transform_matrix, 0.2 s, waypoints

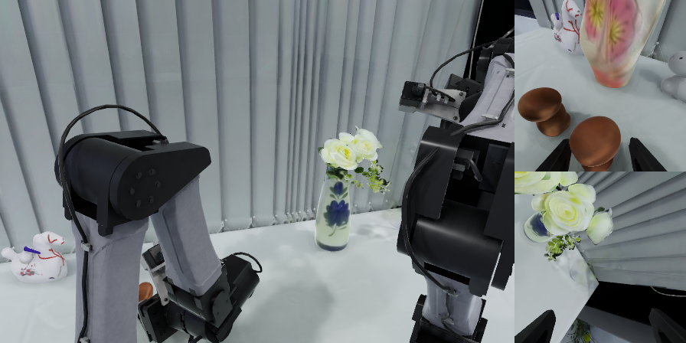R 235 -347 320, 84 -3 -54, 47 -45 76, 91. L 272 166 30, 78 54 -33, 57 -82 -1, 55. Camera -334 133 560, 87 -24 -43, -27 -96 0
right matrix: 0.263 0.473 0.841 0.235 0.894 -0.448 -0.028 -0.347 0.363 0.759 -0.540 0.320; gripper: 0.091
left matrix: 0.282 0.565 0.775 0.272 0.177 -0.825 0.537 0.166 0.943 -0.014 -0.333 0.030; gripper: 0.055

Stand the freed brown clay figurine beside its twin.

right matrix: 0.264 0.473 0.840 0.235 0.894 -0.448 -0.028 -0.347 0.363 0.759 -0.541 0.319; gripper: 0.092
left matrix: 0.302 0.561 0.771 0.266 0.173 -0.828 0.534 0.167 0.938 -0.028 -0.347 0.028
